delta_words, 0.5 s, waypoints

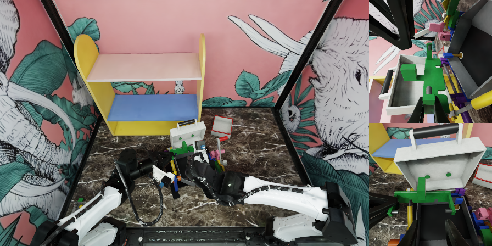R 32 642 356, -29 45 85, 96 13 26, 34. L -60 672 382, 83 18 53, -9 98 -18, 12. Camera 878, 0 77 64, 100 0 0

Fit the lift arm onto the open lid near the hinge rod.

R left 14 up 1 away 9 tipaway 1 cw 1 tipleft 2 open 1 L right 4 down 5 near 6 tipnear 1 cw 2 close 12
